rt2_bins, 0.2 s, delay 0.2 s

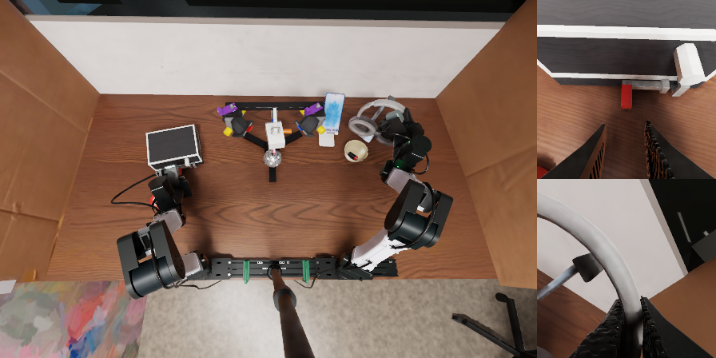R 509 -447 238, 98 -20 5, -15 -53 84, 12. L 325 368 47, 75 18 -64, 24 -97 1, 30. Camera 26 39 902, 33 -2 -94, 0 -100 2

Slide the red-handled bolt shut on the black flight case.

0 143 123 131 130 126 129 255 145 131 123 130 127 127 170
